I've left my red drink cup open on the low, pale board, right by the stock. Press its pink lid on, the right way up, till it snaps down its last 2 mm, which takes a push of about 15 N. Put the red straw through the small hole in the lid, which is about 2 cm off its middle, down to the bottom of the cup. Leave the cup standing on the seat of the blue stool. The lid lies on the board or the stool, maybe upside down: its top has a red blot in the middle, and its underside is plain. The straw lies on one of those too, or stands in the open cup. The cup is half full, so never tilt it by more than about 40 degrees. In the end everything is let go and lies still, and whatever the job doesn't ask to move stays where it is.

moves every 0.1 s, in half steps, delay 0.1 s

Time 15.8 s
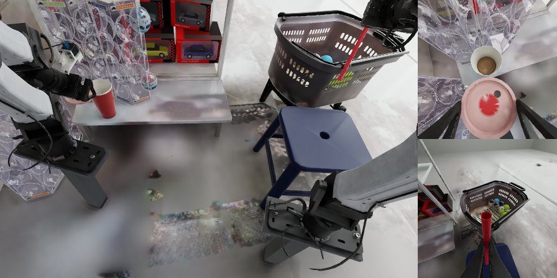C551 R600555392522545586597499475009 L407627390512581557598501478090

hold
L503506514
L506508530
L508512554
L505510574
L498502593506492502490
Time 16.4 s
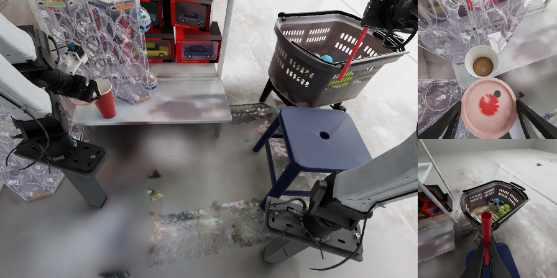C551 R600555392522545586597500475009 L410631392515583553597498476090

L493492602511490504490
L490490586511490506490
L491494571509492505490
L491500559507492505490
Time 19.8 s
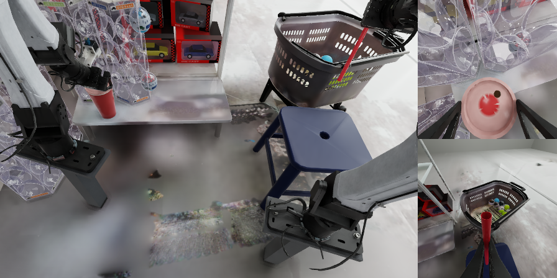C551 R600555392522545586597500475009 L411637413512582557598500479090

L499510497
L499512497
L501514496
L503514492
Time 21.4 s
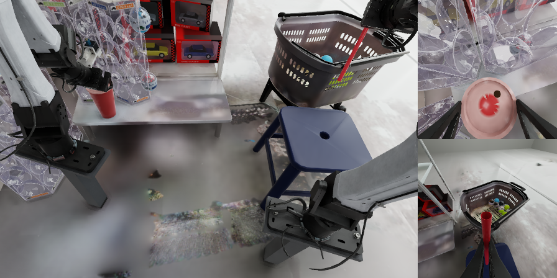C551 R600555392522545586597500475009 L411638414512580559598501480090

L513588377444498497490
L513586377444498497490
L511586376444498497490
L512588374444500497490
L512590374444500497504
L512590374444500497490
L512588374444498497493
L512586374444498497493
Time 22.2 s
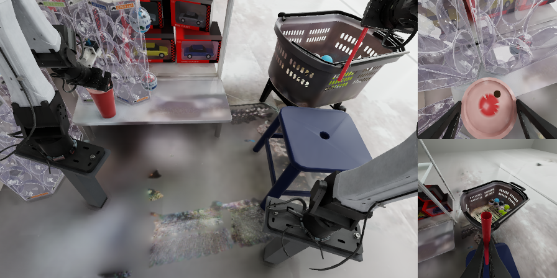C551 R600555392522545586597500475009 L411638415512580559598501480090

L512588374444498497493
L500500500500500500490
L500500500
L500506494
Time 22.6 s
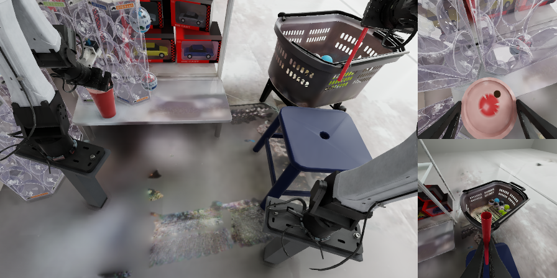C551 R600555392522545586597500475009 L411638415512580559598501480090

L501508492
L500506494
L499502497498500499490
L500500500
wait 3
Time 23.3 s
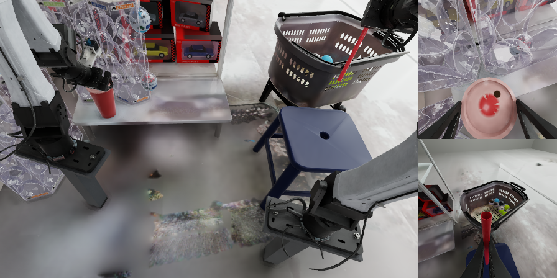C551 R600555392522545586597500475009 L411638415512580559598500480090

hold
hold
L499498496504500501490
L500494494
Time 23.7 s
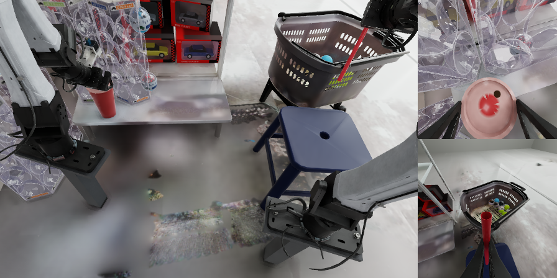C551 R600555392522545586597500475009 L411638415512580559598500480090

L499486491508500501490
L500480487510500502490
L500474489510500502490
L499468496513500500490
L498466506513500500504
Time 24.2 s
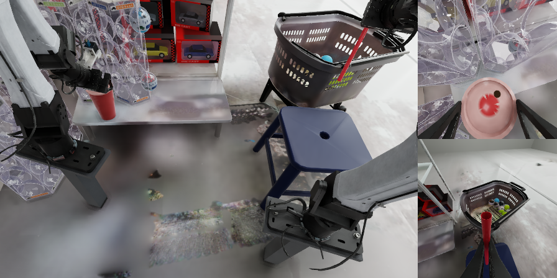C551 R600555392522545586597500475009 L412638412512580559598500480090

L498468510513502500490
L498474510511502500493
L499478508510502502493
L498478510510502502493
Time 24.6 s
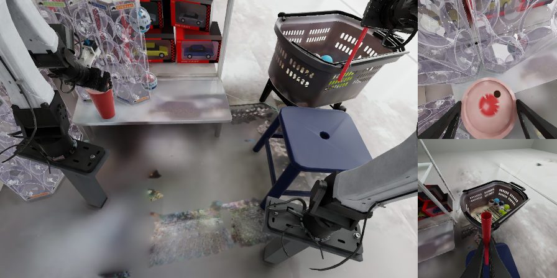C551 R600555392522545586597500475009 L412636412512580559598500480090

L498476512513502500490
L499476515513502500490
L499476515513502500490
L500478513513500500490
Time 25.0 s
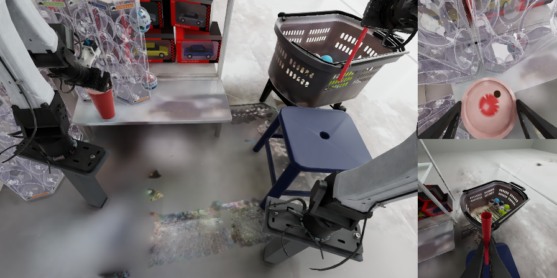C551 R600555392522545586597499475009 L412636412512579560598501480090

L498486510510500502490
L500492506506500500490
L500496506
L501496504
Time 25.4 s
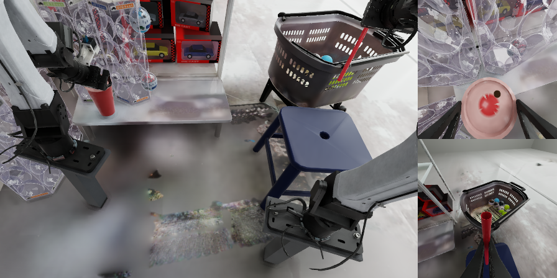C551 R600555392522545586597499475009 L412634413511577563598502480090

hold
hold
hold
hold
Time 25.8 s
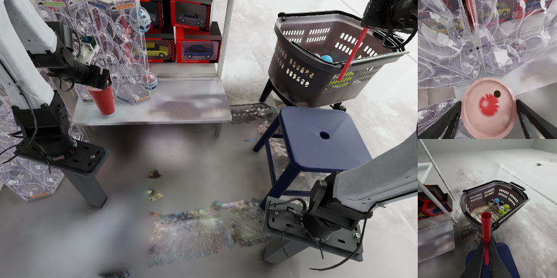C551 R600555392522545586597499475009 L412633413512576563598502480090

hold
L500508500500500500504
L500516500500502500490
L500524500500502500493
L501534498498500499493
L501534496496500501493
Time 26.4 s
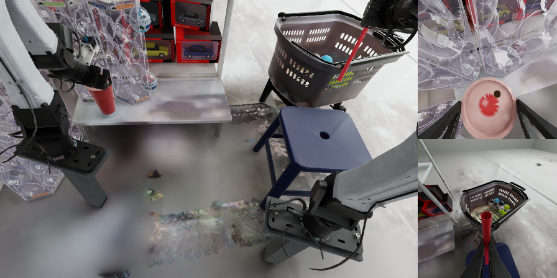C551 R600555392522545586597499475009 L412634414512576564598502480090

L501528496
L500520500
L500516500
L501514498
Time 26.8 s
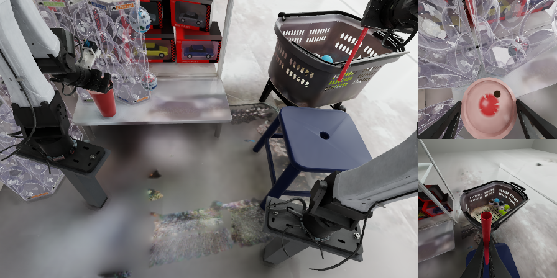C551 R600555392522545586597499475009 L412637414512576564598502480090

L499514496
L500514494496500501514
L501516492496500501506
L501516492
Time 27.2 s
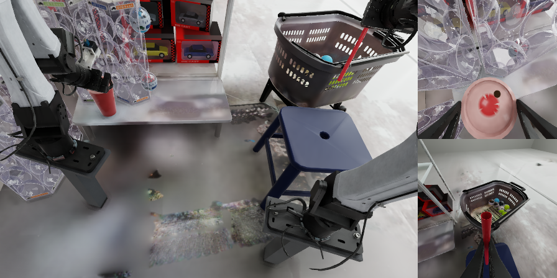C551 R600555392522545586597499475009 L411637414512575565598503480092

L503520486492500499500
L502522482490500498500
L502518484490500498500
L501502479492500499500
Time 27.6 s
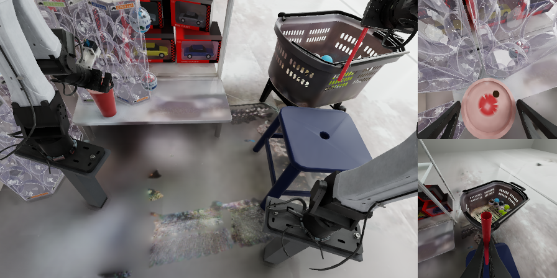C551 R600555392522545586597499475009 L411637415511574566598503480094

L501486475494500500500
L498474459492498499500
L495462449494496500500
L496466447491490501500
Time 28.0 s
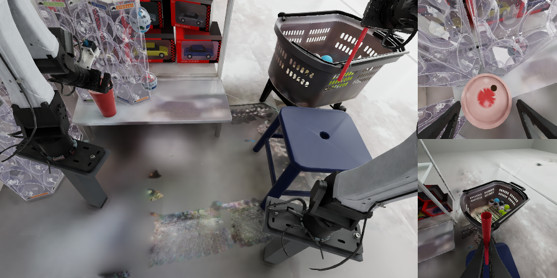C551 R600555392522545586597499475009 L411635412511575565598502480094

L500478442487484502500
L505502446480472503500
L507516451477460504500
L507524462480450508500
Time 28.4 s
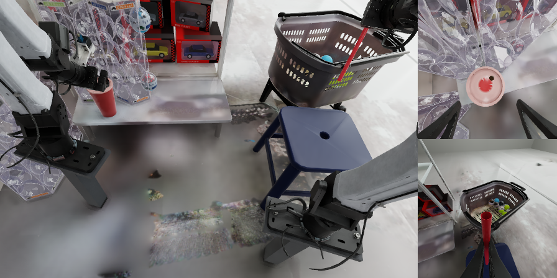C551 R600555392522545586597499475009 L412630406507577564599503486094

L500522470486440510500
L493518478497434514500
L487516483505430517500
L485514484515430518500
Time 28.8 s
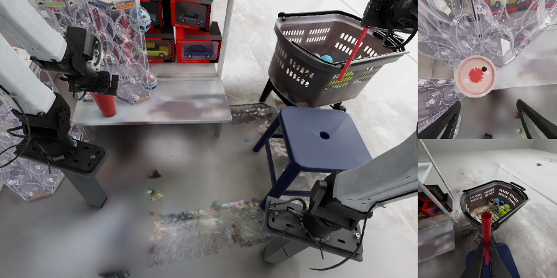C551 R600555392522545586597499475009 L418634402493581558600506504094

L482504491527432518500
L484496498541436517500
L485492501548440515500
L486488503555444512500
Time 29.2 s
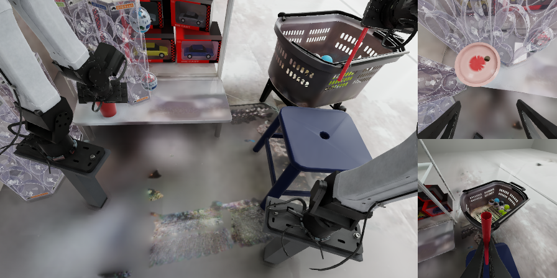C551 R600555392522545586597499475009 L421639398473577558595514527094

L487482508560450509500
L483484511561456507500
L484488515560462505500
L483482517548472503500
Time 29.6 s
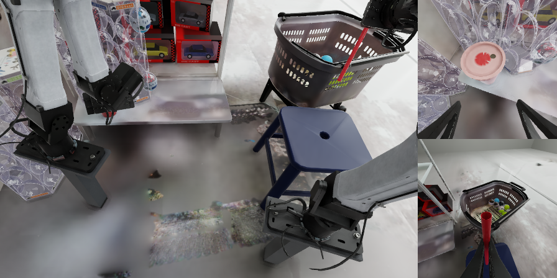C551 R600555392522545586597499475009 L421642398459563566589511545094

L484480520540478502500
L487478523536484500500
L488490517528486504500
L488492510521488506500
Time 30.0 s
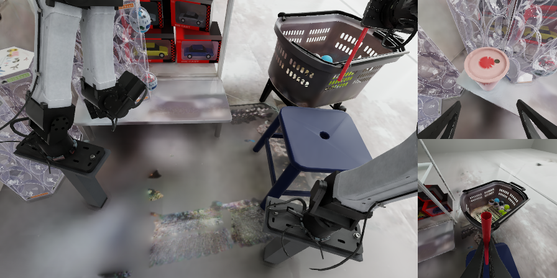C551 R600555392522545586597499475009 L420643400454554571585503552094

L489490513518490504500
L490490516516492504500
L488494510512494507500
L487492506508494507500
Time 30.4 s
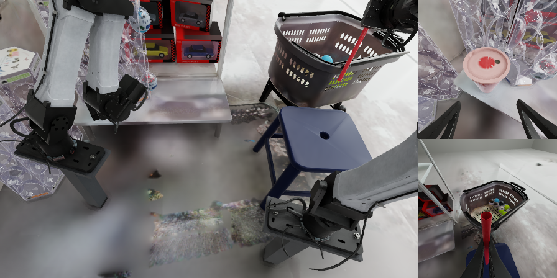C551 R600555392522545586597499475009 L420644401454551573584499554094

L485488505507494509500
L485484505507494509500
L486486503505494510500
L485488501505494510500
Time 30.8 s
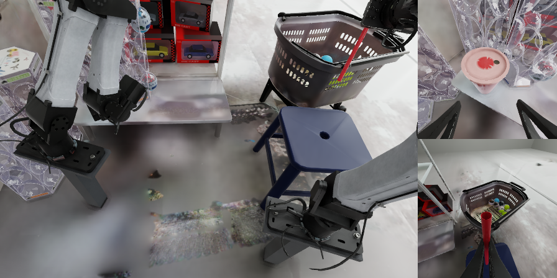C551 R600555392522545586597499475009 L421645402455550574584497554094

L484490498502494511500
L485492499503494510500
L488494498501496509500
L492498497500498506500
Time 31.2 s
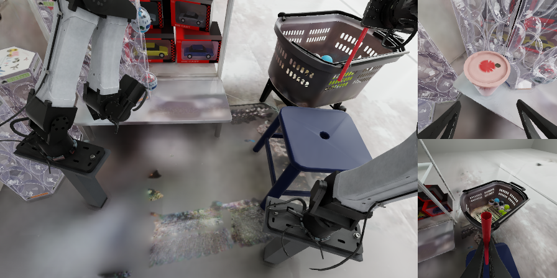C551 R600555392522545586597499475009 L419643402452547574583498555094

L495500496
L497502497
L499502497
hold
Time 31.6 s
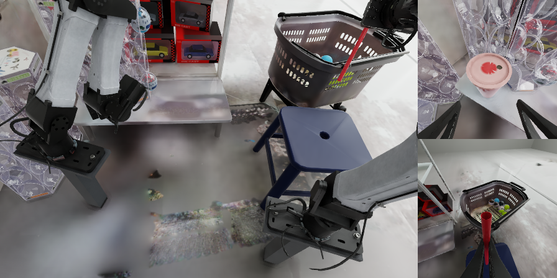C551 R600555392522545586597499475009 L419643402450546574583500556094

hold
L495506509
L489508517
L485512531
L490512545502504494500
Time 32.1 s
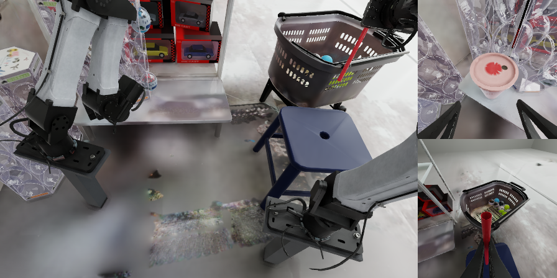C551 R600555392522545586597499475009 L415644402447546571582504558094

L494516557505506491500
L497514561506510489500
L503510550505510491500
L507506545505512491500
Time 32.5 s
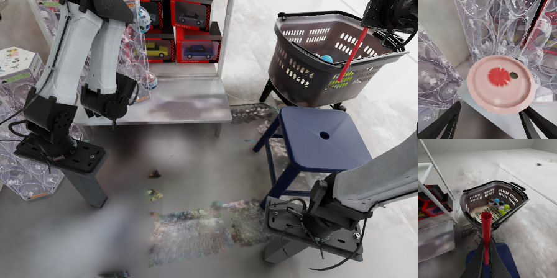C551 R600555392522545586597499475009 L411648408445546570580504560094

L505506538505510493500
L503508533505508493500
L502508529505508493500
L505504521504508495500
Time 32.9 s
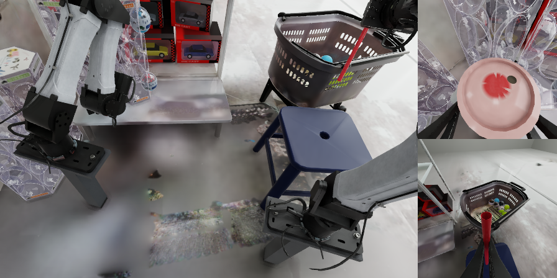C551 R600555392522545586597499475009 L409649413447546571581503559094

L506504519504508495500
L505504521504506495500
L503504522505506493500
L503502520505506493500
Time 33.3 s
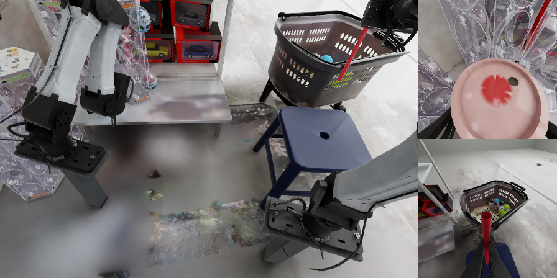C551 R600555392522545586597499475009 L408650414447546571581504558094

L506502517505506493500
L507502515504506495500
L508500513504506495500
L510498512505506493500
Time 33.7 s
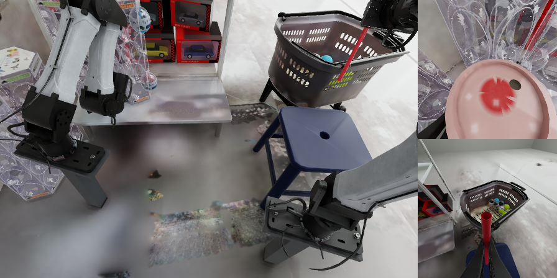C551 R600555392522545586597499475009 L407651416447546572582504558094

L511498510505506493500
L511498510505504493500
L511496510505504493500
L511496510505504493500
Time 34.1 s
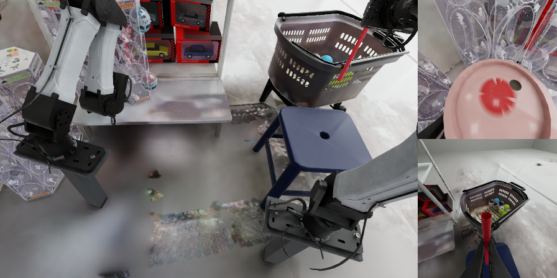C551 R600555392522545586597499475009 L408651416448546572582503557094

L509496510504504495500
L505496508504502495500
L504496506
L501496503
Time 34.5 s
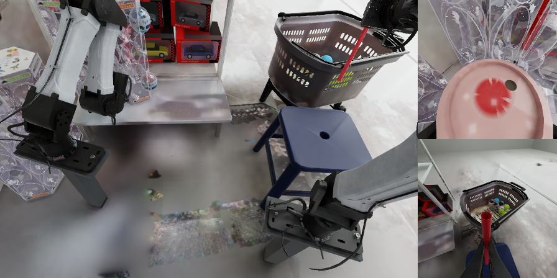C551 R600555392522545586597499475009 L409651417450547573583501556094

hold
hold
hold
hold
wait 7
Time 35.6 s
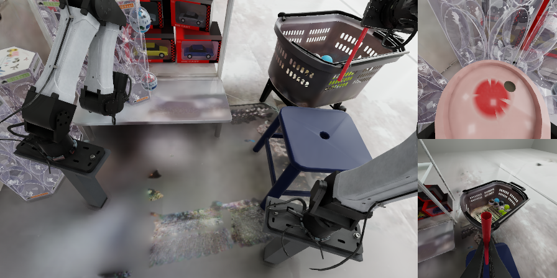C551 R600555392522545586597499475009 L409651417450546573583500556094

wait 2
L497502501
L496502505
L495500507
L495500509
L497500509
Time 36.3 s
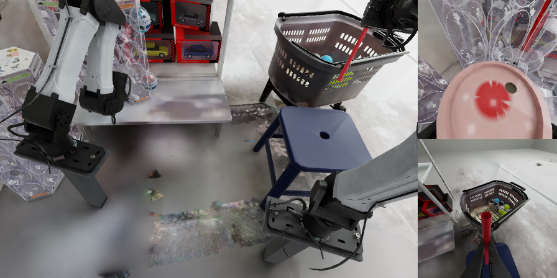C551 R600555392522545586597499475009 L408651417450546573583500556094

L498502510
L499504508
L500504506
L500504506
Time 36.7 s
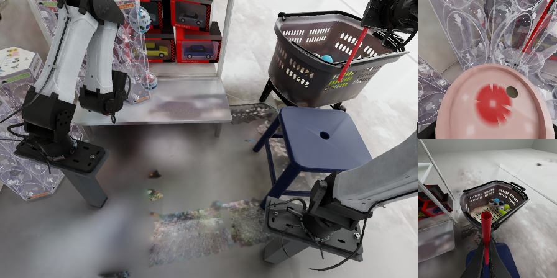C551 R600555392522545586597499475009 L408651418450546573582499557094

L501504504
L501504504
L501504503
hold
hold
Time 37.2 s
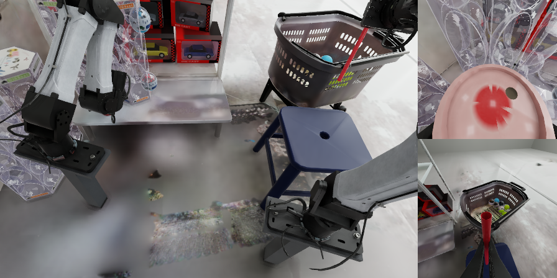C551 R600555392522545586597499475009 L408651418450546573583499556094

L499504497
L499502497
hold
hold
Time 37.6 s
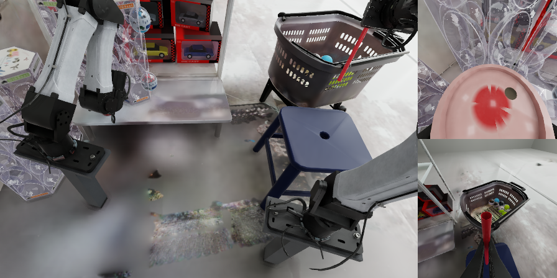C551 R600555392522545586597499475009 L408651418450546573583500556094

hold
hold
L500500500500500500479
L500500500500500500479
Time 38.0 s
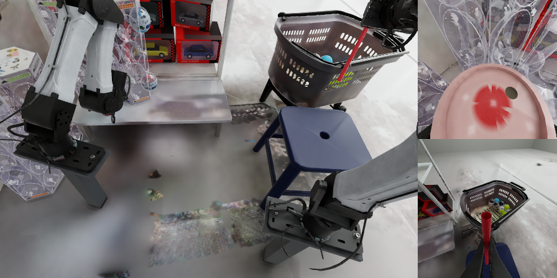C551 R600555392522545586597499475009 L408651418450547573583500556090

L500500500502500501488
L500500500500500500495
L500500500500500500495
L500500500500500500495
L501490496502500501506
L505480491
L519464483502502501500
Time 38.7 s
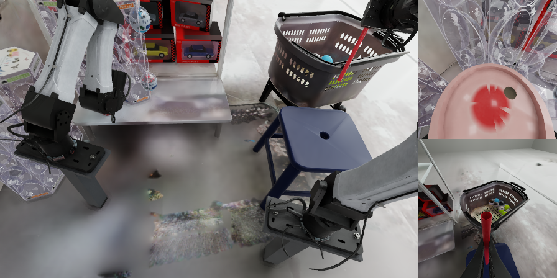C551 R600555392522545586597499475009 L408651418450547573583501556078

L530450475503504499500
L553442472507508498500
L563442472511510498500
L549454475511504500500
